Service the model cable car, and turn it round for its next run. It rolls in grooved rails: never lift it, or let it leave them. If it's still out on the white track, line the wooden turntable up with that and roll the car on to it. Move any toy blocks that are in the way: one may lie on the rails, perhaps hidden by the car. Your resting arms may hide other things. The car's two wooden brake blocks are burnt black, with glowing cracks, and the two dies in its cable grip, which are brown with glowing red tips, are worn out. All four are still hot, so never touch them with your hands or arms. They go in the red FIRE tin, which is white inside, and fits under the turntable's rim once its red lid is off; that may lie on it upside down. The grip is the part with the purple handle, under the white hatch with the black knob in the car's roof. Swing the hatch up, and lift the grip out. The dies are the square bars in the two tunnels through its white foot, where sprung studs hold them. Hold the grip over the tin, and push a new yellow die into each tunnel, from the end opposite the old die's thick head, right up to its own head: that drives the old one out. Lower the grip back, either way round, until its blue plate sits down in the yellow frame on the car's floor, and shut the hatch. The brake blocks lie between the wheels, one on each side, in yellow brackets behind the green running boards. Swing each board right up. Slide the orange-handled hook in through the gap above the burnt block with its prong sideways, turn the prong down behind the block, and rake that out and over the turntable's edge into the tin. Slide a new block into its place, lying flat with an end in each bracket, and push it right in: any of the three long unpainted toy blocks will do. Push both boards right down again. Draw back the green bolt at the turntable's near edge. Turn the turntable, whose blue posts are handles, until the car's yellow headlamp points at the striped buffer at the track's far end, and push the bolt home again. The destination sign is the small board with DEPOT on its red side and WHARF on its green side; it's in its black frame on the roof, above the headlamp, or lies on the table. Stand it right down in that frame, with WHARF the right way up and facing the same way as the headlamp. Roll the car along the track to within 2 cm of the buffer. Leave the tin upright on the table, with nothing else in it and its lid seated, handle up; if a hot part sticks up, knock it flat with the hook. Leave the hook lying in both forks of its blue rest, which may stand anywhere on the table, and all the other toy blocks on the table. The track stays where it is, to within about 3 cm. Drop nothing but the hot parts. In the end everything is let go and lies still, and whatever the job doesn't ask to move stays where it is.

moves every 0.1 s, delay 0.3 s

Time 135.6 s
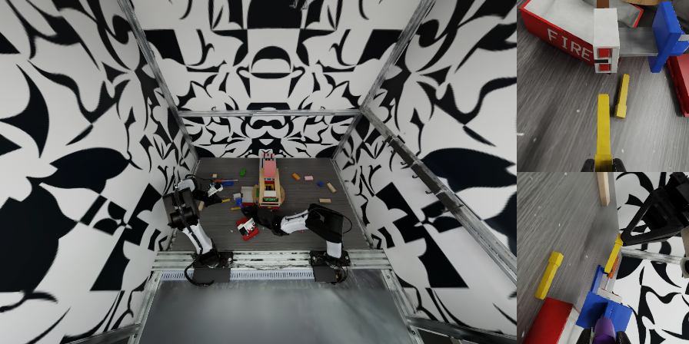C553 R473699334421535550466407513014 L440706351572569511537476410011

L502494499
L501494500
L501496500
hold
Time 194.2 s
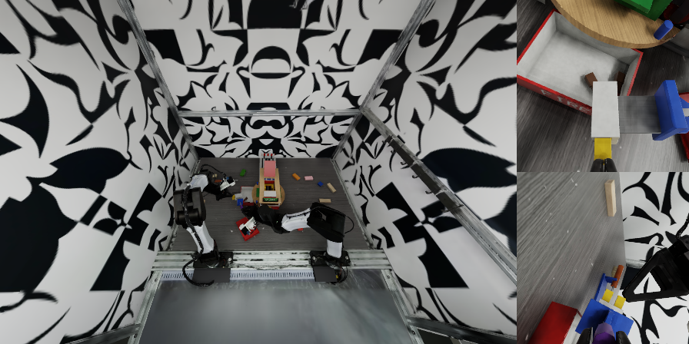C553 R473700334418539543463408513014 L456703359570571507533477408000

R493491494501496503490 L503501501
R493491494501497503490 L503501500
R493491494501497503490 L503501500
R494491494501497503490 L503501499
R494491495501497503490 L503501499
R494491495501497503490 L502501499
R494492495501497503490 L502501499
R494491495501497503490 L502500499
R494491495502497503490
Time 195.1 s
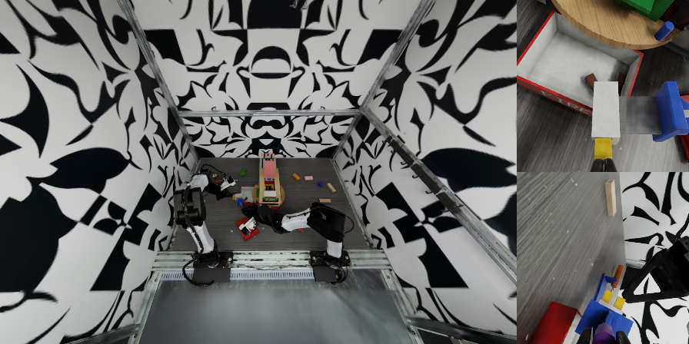C553 R473700334418539543462408513014 L456703359570571507533477408000

R494491496502497503490
R494491497502498504490
R495491497502498504490
R495491498502498504490
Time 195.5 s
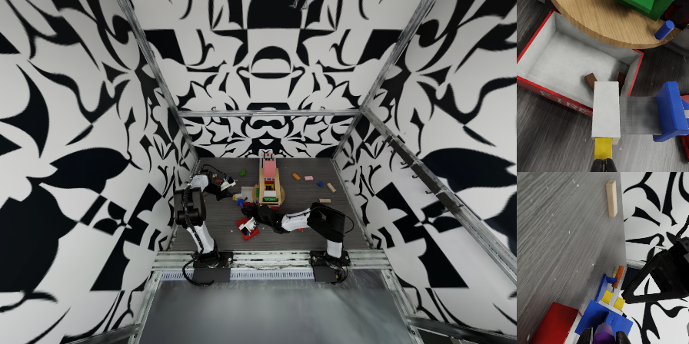C553 R473700333418540542462408513014 L456703359570571507533476408000

R495491498502498504490
R495491498502498503490
R496491499502498503490
R496491499502499504490
R496491500501499504490
R496491500501499504490
R497491501501500504490
R497491501501500504490
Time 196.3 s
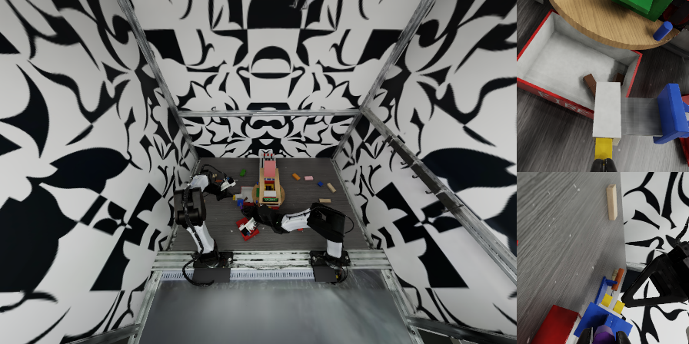C553 R472700333418540541462408512014 L456703359571570507532476409000

R497491502502500504490
R497491502502500503490
R497491502502500503490
R498491502502501503490
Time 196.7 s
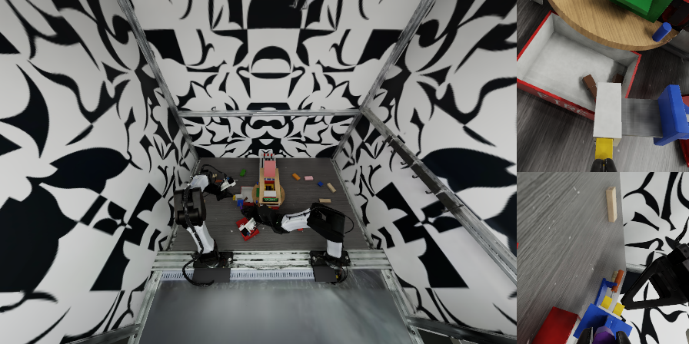C553 R472700332417539540462408512014 L457703359571570507532476409000

R498494501501500502490 L494499497
R499498501500500501490 L490497493500501500500
R500499500 L484495491
L478493490
R502501503 L475492493
R504501507501503499490 L474490496
R507503510501505499490 L477491499502500502500
R510507512500507498490 L479494499501499503500
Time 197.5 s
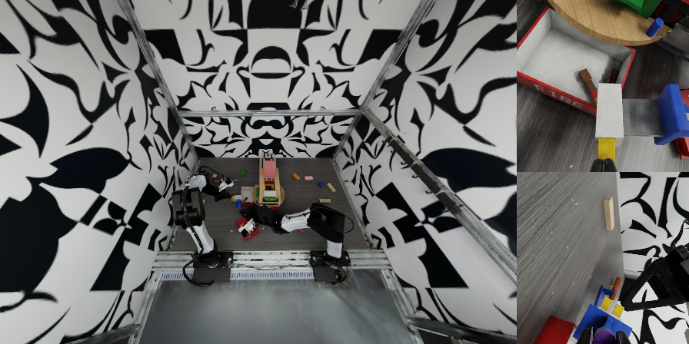C553 R470699330415539536463408511014 L454702356572569506532474409000

R517519517498510494490 L484495497
R524536522494514488490 L486494497
R525541521494513486490 L487494498
R523540518494512487490 L488495498
